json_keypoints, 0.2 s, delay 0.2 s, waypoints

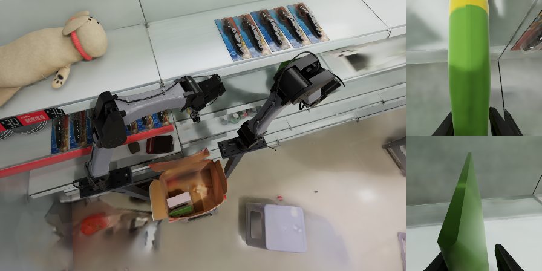R 237 -621 120, 97 -10 -23, -11 -99 -2, 49. L 246 -128 157, 76 0 -65, 2 100 3, 36. Camera -233 -52 816, 37 -10 -92, -27 -96 0
{"right": {"points": [120.5, -608.8, 148.0, 240.3, -586.6, 120.7, 232.9, -655.3, 119.6]}, "left": {"points": [154.8, -128.3, 235.1, 246.5, -100.0, 157.8, 245.1, -155.9, 155.9]}}

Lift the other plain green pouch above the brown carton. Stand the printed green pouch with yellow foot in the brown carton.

{"right": {"points": [120.7, -609.1, 148.8, 240.0, -591.4, 120.8, 233.2, -651.7, 119.6]}, "left": {"points": [154.7, -128.8, 235.9, 246.0, -105.2, 158.0, 244.8, -152.7, 156.7]}}
